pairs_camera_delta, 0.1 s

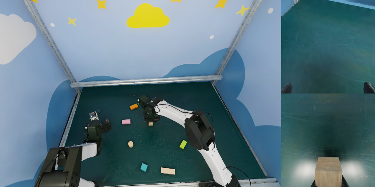R 67 180 893, 1 48 88, 100 -4 1, 28. L -261 186 849, -20 -30 93, 95 -29 11, 92. Camera 832, -3 -65 -76

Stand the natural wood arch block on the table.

R: position x=+1 y=+4 z=+3 rotation rx=-0.6 ry=+0.3 rz=-0.2 grip=-28 | L: position x=+0 y=+0 z=+0
